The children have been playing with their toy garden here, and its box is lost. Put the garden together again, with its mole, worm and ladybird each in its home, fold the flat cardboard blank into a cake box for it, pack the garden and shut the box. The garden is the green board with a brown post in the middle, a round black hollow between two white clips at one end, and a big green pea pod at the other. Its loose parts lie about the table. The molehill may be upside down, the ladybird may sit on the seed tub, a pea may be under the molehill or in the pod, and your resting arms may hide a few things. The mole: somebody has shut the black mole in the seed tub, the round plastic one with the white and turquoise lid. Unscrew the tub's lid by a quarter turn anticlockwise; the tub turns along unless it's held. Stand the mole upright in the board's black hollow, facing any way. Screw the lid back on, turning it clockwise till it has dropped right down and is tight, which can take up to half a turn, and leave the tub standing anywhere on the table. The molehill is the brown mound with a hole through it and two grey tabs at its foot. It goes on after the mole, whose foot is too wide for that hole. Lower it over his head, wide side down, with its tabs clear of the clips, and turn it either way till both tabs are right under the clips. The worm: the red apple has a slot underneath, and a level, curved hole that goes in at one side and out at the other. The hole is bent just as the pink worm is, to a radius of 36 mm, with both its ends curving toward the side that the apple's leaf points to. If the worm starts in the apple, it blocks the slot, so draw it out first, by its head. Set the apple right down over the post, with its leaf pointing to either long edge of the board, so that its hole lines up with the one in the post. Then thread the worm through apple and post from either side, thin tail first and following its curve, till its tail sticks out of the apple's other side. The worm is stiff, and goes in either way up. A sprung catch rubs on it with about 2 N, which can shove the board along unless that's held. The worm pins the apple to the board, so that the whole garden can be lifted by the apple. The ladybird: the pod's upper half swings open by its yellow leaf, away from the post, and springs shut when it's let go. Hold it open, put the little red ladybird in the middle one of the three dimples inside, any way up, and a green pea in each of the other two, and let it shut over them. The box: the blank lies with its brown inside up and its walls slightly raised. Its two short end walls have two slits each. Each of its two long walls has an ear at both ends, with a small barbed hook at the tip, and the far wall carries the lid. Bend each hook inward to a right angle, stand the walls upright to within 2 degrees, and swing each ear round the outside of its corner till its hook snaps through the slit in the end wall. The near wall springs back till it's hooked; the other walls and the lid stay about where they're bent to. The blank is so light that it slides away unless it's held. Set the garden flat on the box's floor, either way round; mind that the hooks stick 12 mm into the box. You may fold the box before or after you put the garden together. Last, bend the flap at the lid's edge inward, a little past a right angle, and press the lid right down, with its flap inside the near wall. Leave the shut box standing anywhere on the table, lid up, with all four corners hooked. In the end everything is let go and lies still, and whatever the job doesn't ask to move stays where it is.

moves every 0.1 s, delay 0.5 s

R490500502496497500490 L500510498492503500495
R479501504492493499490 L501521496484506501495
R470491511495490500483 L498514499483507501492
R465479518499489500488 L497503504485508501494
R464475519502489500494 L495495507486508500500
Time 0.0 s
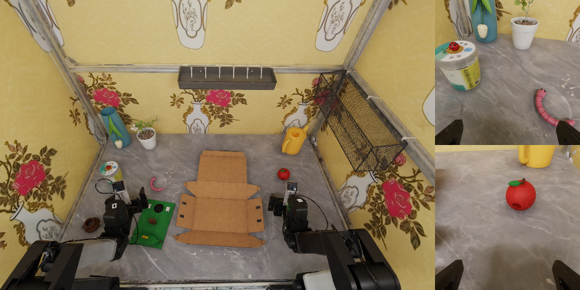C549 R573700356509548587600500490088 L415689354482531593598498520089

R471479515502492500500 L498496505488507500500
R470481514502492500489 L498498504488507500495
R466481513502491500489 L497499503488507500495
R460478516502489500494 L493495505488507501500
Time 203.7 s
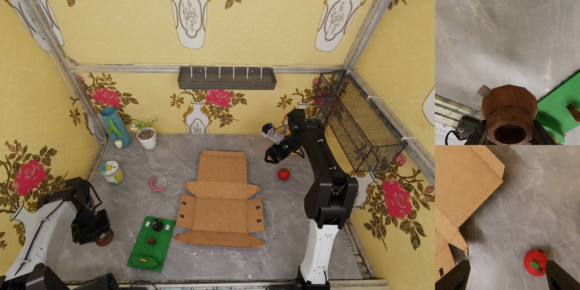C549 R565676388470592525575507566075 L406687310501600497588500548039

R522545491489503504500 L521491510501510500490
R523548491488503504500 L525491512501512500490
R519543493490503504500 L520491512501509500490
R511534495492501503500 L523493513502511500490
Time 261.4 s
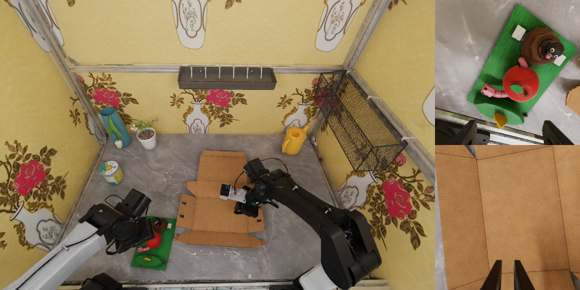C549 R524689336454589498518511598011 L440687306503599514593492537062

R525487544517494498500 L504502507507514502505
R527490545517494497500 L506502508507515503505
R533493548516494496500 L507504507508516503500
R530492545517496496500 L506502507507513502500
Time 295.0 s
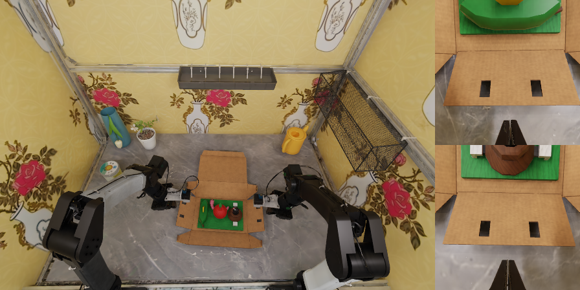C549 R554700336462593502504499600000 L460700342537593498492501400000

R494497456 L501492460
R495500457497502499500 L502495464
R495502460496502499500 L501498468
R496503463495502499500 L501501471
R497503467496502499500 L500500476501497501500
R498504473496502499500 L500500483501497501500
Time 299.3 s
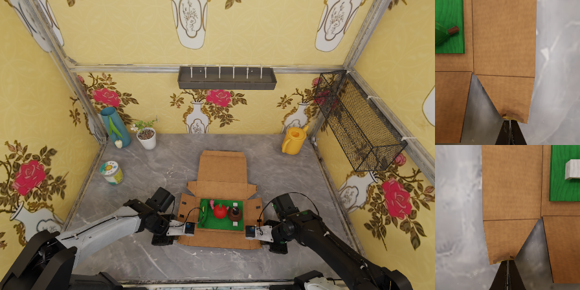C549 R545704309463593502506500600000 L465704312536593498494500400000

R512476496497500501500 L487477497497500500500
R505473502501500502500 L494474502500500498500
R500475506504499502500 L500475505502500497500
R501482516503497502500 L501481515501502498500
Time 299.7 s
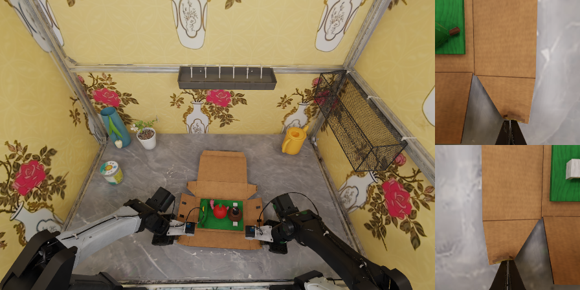C549 R545704309464593501504501600000 L465704313535594497493500400000

R505485528502496502500 L499485526499503499500
R508490539502497502500 L497491537499503499500
R509495542502497502500 L497498540499503499500
R508497540502497502500 L497501535499503498500
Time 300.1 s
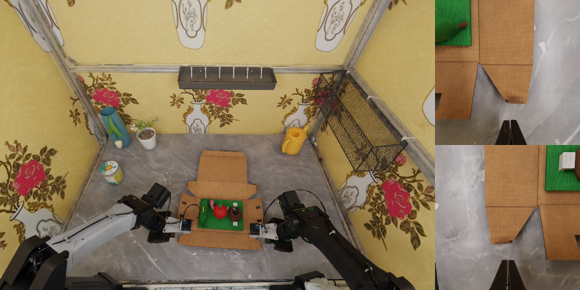C549 R548698310464593502506500600000 L463698314535594498494500400000

R505497530503497502500 L499500524499503498500
R504498527504497503500 L499502520499503497500
R503500523503498503500 L499505517498503497500
R504502523502499502500 L498507517498502498500
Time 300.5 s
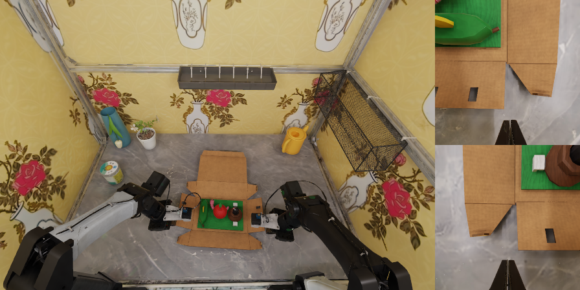C549 R551697319465594502506501600000 L462695325535594500494502400000

R503502522503499502500 L498506515498502498500
R502500519503498502500 L499503513499501497500
R502499517503498502500 L500502512499501497500
R502498516502499502500 L500502511499501497500
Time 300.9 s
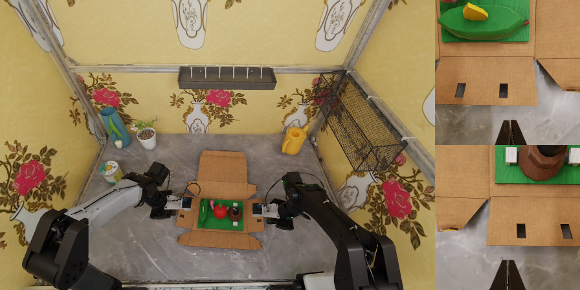C549 R553698327465593501505500600000 L461697333535594500493503400000

R502498514502499502500 L501502510499501497500
R502498513502499502500 L501502510500501497500
R502499511 L501502509
R502499509501499502500 L500502508499501497500
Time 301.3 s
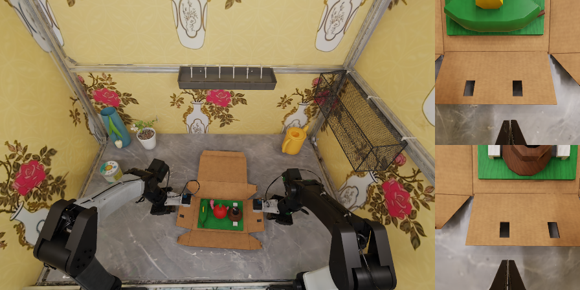C549 R553700332465593502505500600000 L460699337534594499494501400000

R501498508 L500501506
R501497507 L501500505
R500496506 L502499503
R500496505 L502499502
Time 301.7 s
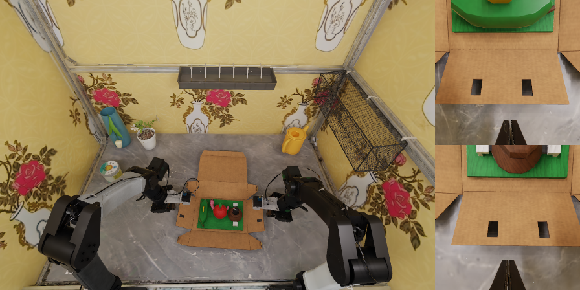C549 R554701335465593502505500600000 L460700340534594499493501400000

R500496505 L502499501
R500496505 L501499501
R500496504
R500498502
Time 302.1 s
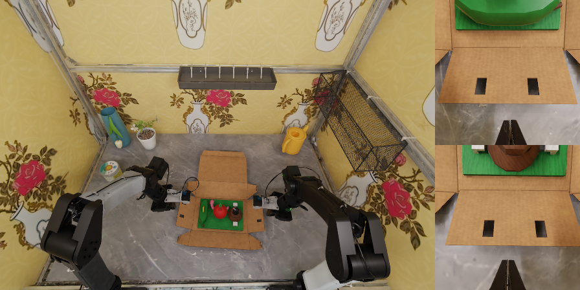C549 R554701335465594502505500600000 L459701341535594499493501400000

hold
hold
R500500498
R500500498
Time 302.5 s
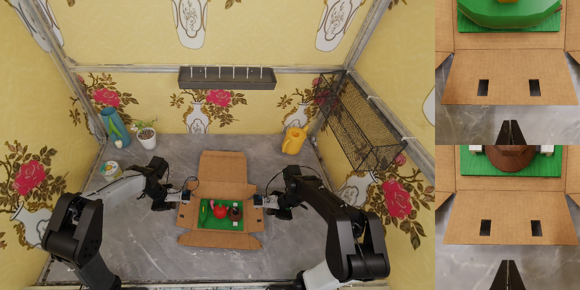C549 R554701337464593503505499600000 L460700341536593499493501400000

hold
hold
hold
hold
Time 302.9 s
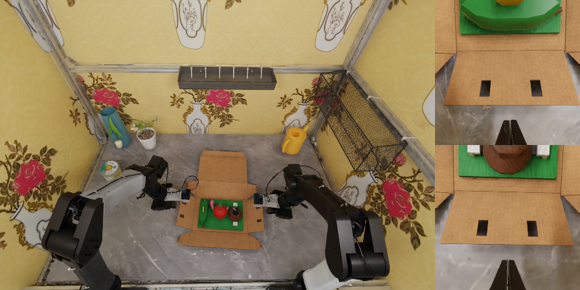C549 R554700337463593503504498600000 L460700342537593498492501400000

hold
R500504503501501500500 L501504503501499500500
R500507506502501500500 L501508505502499500500
R499514506 L501514505
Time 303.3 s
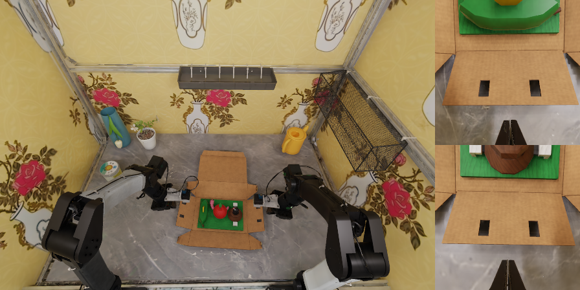C549 R554700337463593502504499600000 L460700341537593498492501400000

R499519505 L501519503
R499519499 L499519498
R499517494499501500500 L498518493498499501500
R496511496 L501511495
R494507499499502500500 L503508497499498501500
R491502497498503500500 L507502495498498501500
R487498495497503500500 L509498493498497502500
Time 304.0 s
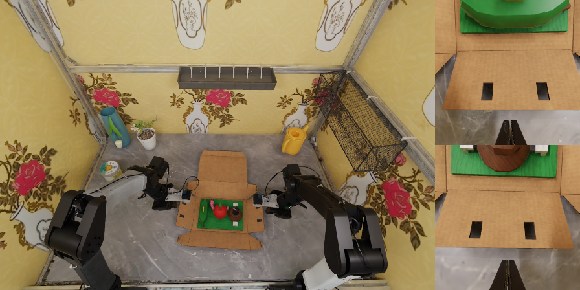C549 R554704338463593503504498600000 L460704342537593499492502400000

R483492496497502500500 L515492492498498502500
R480486498498503500500 L519485495
R477481501 L522481498
R470479503501502501500 L529479498501499499500
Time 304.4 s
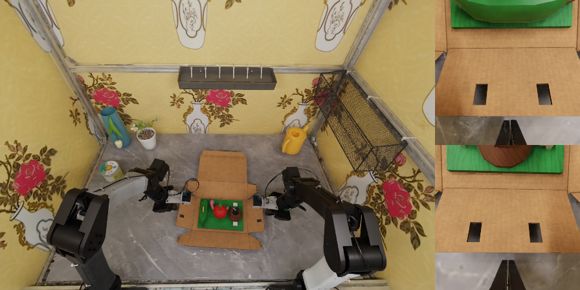C549 R554705338463593503506499600000 L460706342537593498494500400000

R464479505503501504500 L535481498502499497500
R459482505504500505500 L540483499503500495500
R461487504503500506500 L541486499503500494500
R463491504503500506500 L539490499503500495500
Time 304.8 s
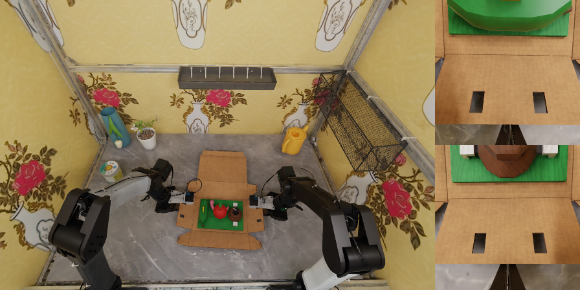C549 R551704337466594500508502600000 L463704341534594496496497400000

R467496504502499505500 L535495499502501495500
R470499503502499505500 L531498500502501496500
R476501502501499504500 L524500500501501496500
R480502502501499504500 L520500500502501496500
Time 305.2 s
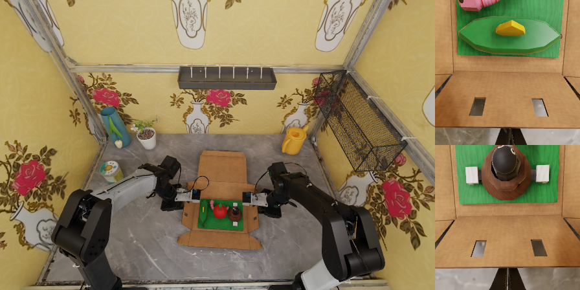C549 R543699337467594502508501600000 L470699340533594497496498400000

R485500502501499504500 L516499501502501496500
R487499503502499504500 L515498501502501496500
R493495499501498503500 L509494499501502497500
R499491495500496503500 L503491496500503498500
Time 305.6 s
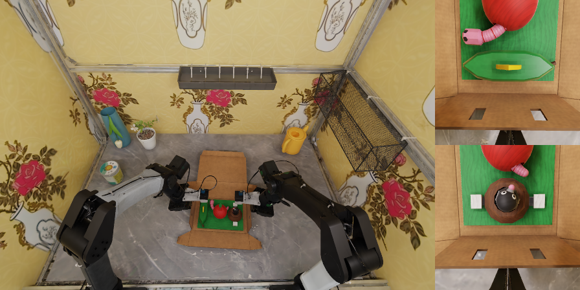C549 R537698337466594502507500600000 L477699340534594497495499400000

R502483496499498503500 L499483496500502498500
R504475497500499503500 L497476497500501498500
R501474503503500503500 L499474501502500497500
R499476505505500503500 L502473504504500496500
